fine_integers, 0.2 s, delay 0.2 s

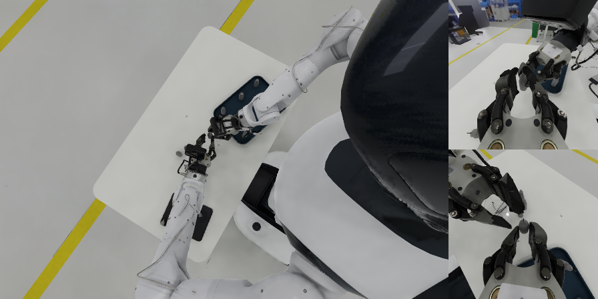R 371 -18 124, 54 66 -52, 77 -64 0, 20. L 367 5 162, 30 -95 -9, -95 -30 0, 21. Camera 212 137 972, 10 -15 -98, -84 -54 0
37097,-1843,12405,-21977,-10381,-12281,1959,36724,508,16238,15082,-11095,13783,2109

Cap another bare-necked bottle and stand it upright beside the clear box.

33357,2810,10214,-21988,-10388,-12264,0,35130,8789,16380,16703,-13582,11236,2045
